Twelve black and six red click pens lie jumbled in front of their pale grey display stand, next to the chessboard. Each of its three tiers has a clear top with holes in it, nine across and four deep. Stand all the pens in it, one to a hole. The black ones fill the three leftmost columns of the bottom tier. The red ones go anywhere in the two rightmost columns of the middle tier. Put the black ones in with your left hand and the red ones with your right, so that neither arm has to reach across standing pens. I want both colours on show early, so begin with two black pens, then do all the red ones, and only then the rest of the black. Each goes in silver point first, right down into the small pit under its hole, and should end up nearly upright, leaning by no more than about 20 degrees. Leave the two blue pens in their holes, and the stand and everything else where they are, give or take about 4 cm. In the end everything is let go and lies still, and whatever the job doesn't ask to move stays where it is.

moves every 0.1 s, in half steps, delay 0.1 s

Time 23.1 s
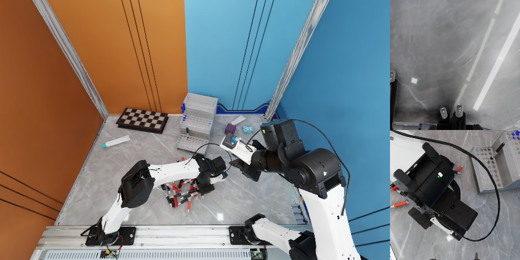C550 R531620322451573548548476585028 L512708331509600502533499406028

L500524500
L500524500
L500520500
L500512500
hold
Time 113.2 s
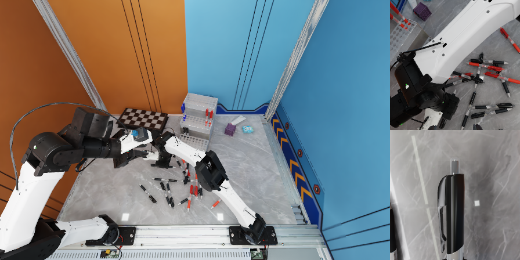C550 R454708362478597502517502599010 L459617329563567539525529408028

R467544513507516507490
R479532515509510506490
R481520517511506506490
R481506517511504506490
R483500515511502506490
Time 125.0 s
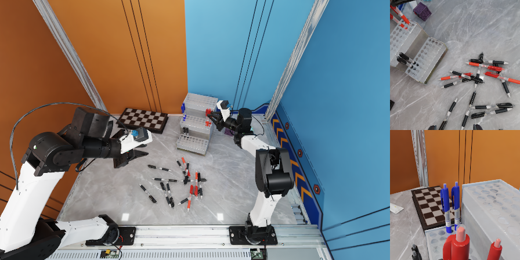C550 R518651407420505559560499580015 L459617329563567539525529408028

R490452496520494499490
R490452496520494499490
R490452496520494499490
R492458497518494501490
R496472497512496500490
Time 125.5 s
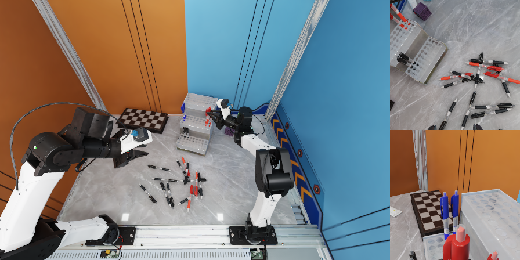C550 R517647407419502559559495581015 L459617329563567539525529408028

R496486497506498499490
R498496498
hold
hold
hold
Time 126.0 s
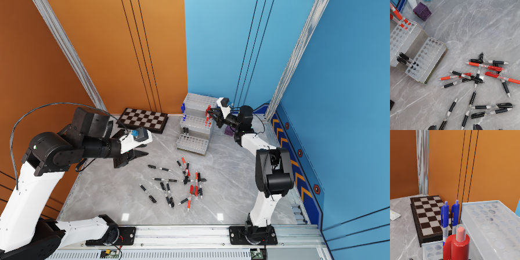C550 R517644407418500558557491581015 L459617329563567539525529408028

R498506500
R498510502
R495522505
R494534509498500498490
R492544511
R492554513
R492548509
R493540505
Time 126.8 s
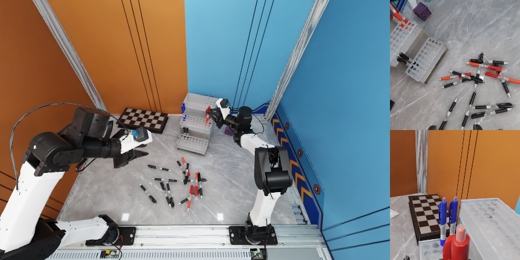C550 R517647408418499558557489581015 L459617329563567539525529408028

R494532501
R492530499
R492532499
R494534499494498499490
R494532499494498499490
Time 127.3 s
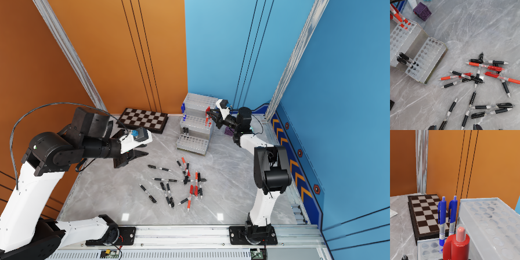C550 R516648409418499557557489581015 L459617329563567539525529408028

R498522502
R498508500
hold
R500496498
R500496500
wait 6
R500500500
R500502500
R500512502
R500520502
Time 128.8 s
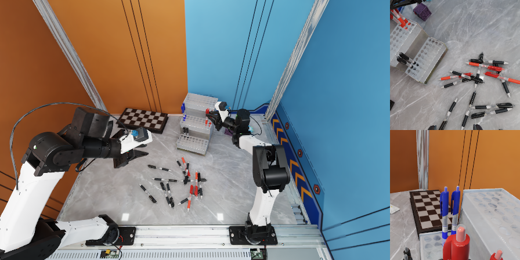C550 R516652409418500557557490582015 L459617329563567539525529408028

R499530508494500499490
R498540512488500498490
R497540516484500497490
R497536520478502498490
R496530522478502498490
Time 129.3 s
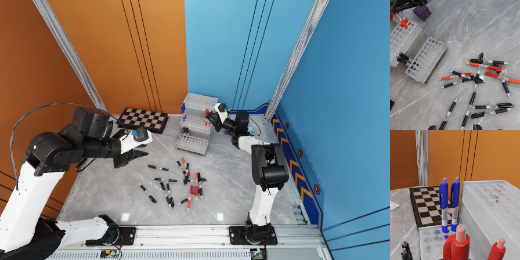C550 R516656410418503557557492582015 L459617329563567539525529408028

R498528522476502498490
R497530518480500499490
R499534516482500497490
R498530510488500498490
R501524508492502499490
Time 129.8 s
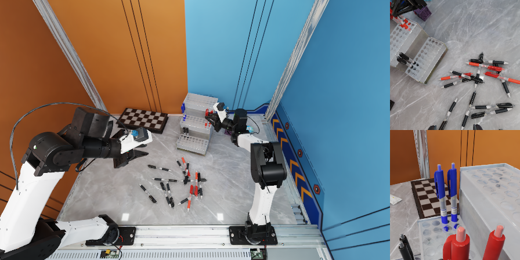C550 R515660412418509556557499582015 L459617329563567539525529408028

R501512506
R499510506
R499510506
R499510506
R499510506
R499508504
R499504504
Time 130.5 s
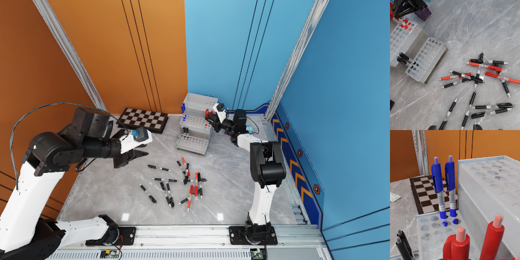C550 R515662413418510557557500582015 L459617329563567539525529408028

hold
hold
hold
hold
hold
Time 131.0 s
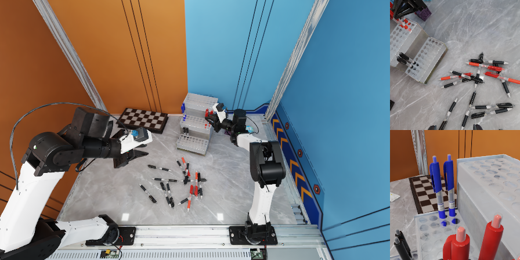C550 R515662413419511557557501582015 L459617329563567539525529408028

R500500500498500500514
R500502500498500500505
hold
hold
R500494500
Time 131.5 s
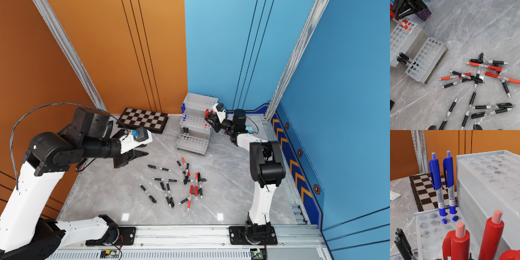C550 R515663413419512557557502582020 L459617329563567539525529408028

R500494500
R500494500
R505492495
R512490492
R528482476
R547474461500500500500
R539470438484504501505
R526460421474508500505
R469488424454516496500
R424528434435524491500
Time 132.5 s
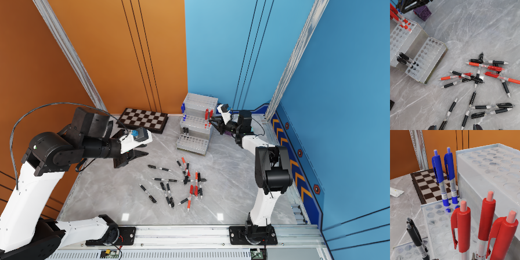C550 R520660406421517559560508579024 L459617329563567539525529408028

R387588440418530480500
R384628441410538470500
R407634437418546455500
R426640436427552443500
R443650429439552429500
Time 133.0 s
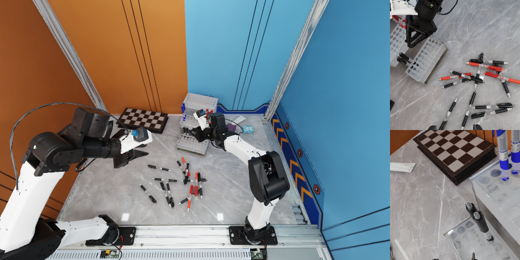C550 R493672393433552553572528564024 L459617329563567539525529408028

R454654423449552418500
R485638433465544423500
R510620445479538433500
R537586472489530456500
R544558493497522473500
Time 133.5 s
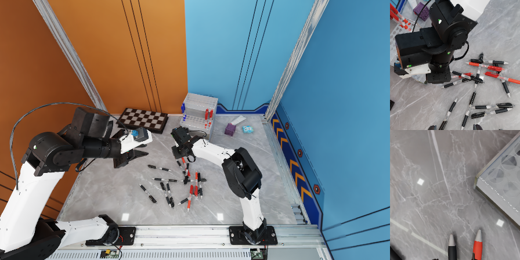C550 R478697377471585544589507545024 L459617329563567539525529408028

R535526508502516488500
R525514506501510492500
R522514504501508494500
R520512501499506496500
R520514501499506496500
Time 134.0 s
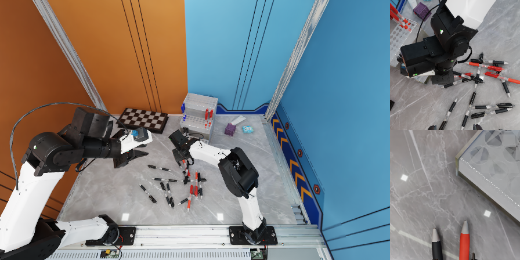C550 R480700377480587546592500540024 L459617329563567539525529408028

R518514499499506496500
R516514499498506498500
R512508500
R508502503
R501496504
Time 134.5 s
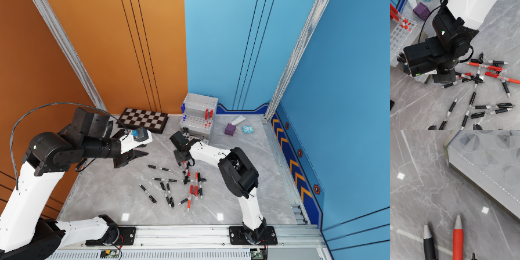C550 R483702377483588545593499537024 L459617329563567539525529408028

R498496502
hold
hold
R498506500
R500514502
R500536502
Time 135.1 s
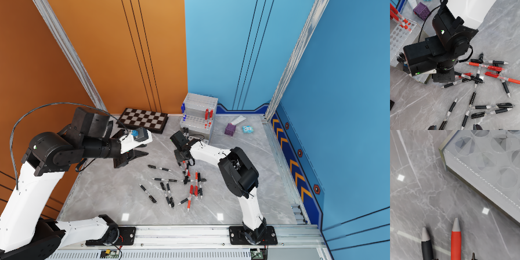C550 R483702377483587546593499537024 L459617329563567539525529408028

R499552504
R499564504
R499566504
R497550506
R495536507
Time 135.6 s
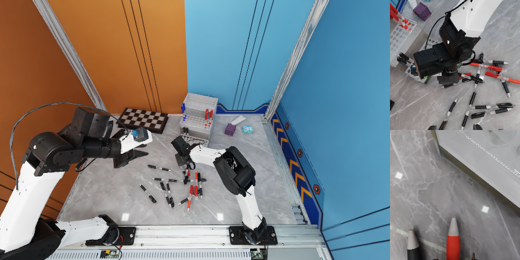C550 R484712377484588545593499537024 L459617329563567539525529408028

R493522507
R495516505
R497512504
R498512502
R500512500
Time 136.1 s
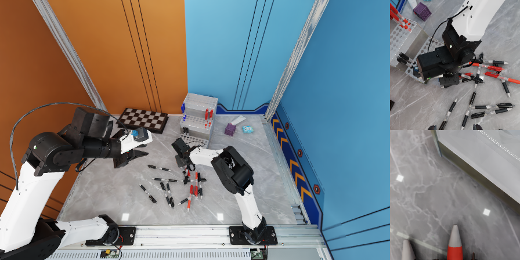C550 R483715378482587546593500537024 L459617329563567539525529408028

R500512500
R502512498
R502512498
R502510498
R502508498
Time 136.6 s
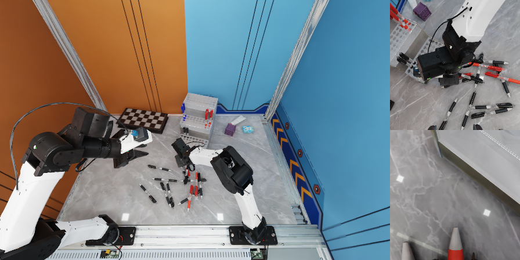C550 R483715378482587546593500537024 L459617329563567539525529408028

R503508496
R503508496
R503508496
R503508496
R503506496
R503506496
R503506496
R501506496
R503506496496500497482
R503506496496500497482
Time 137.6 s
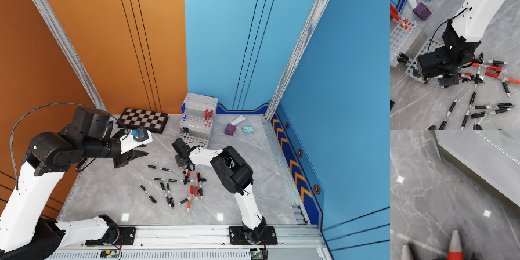C550 R482715378481586547593500537020 L459617329563567539525529408028

R505506497497500495491
R507506495
R507502495500500498500
R505498495504500499500
R505490497514500502490
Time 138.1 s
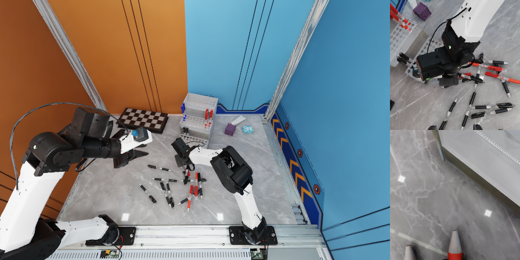C550 R482715378481587546593500537010 L459617329563567539525529408028

R507480497521500506490
R505466497529502509490
R506454499535502510491
R501440504544502514504
R492424511554500517500
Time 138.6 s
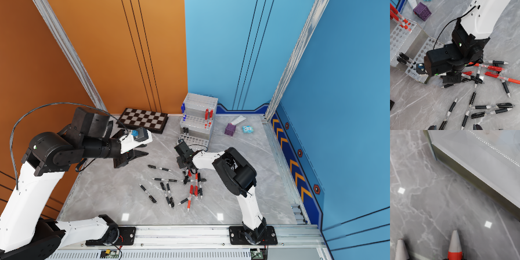C550 R484715378478581555593501536010 L459617329563567539525529408028

R482406521565500523490
R474388532572500529490
R468378545576502531490
R465370559577502536490
R463374559567502534491
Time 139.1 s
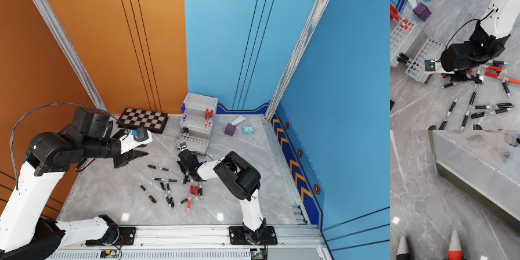C550 R485711378473561574593496537010 L459617329563567539525529408028

R465386551555502532504
R473400536542502526500
R479410525532502524490
R483418517525502521490
R483426513521502518504
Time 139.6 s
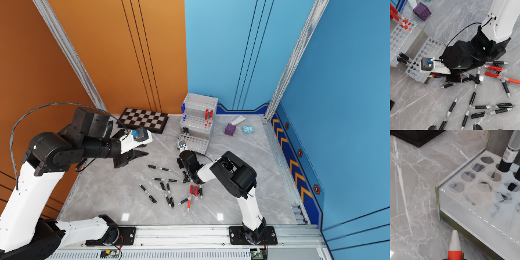C550 R482705384469545584593495537010 L459617329563567539525529408028

R484430511519502518500
R484430511519502518490
R486434512517502517490
R488442508516500515504
R489450506512500512500
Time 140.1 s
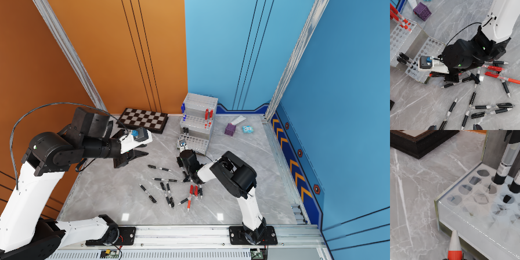C550 R482702385469540586593497536010 L459617329563567539525529408028

R489460502508500510490
R494474501505500505490
R494490499502498502504
hold
R498504498498498500490
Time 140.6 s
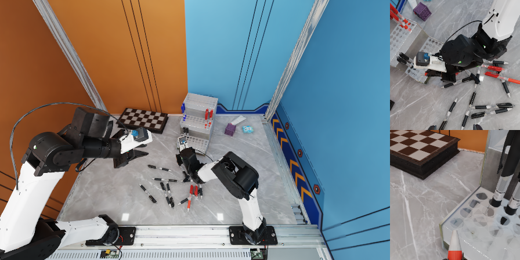C550 R481696386467534588594499535010 L459617329563567539525529408028

R498504498
R498504498498498500504
R498504498
R498504498498498500490
R498504498
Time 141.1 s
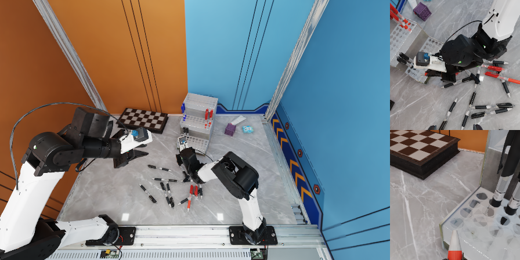C550 R481696386467534588594499535010 L459617329563567539525529408028

R498504498498500500504
hold
R500504500498500498490
R500490500
R502476500500500498504
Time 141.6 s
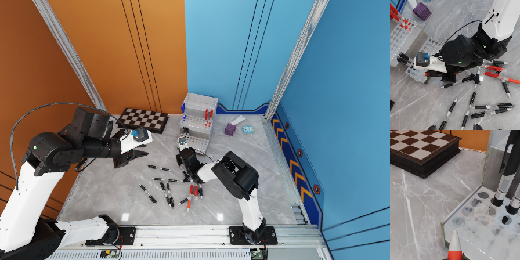C550 R480696386467535588593499536010 L459617329563567539525529408028

R517460497497492483500
R534448492493486470490
R572470472481468444490
R604502453473456422504
R630546429461442410500
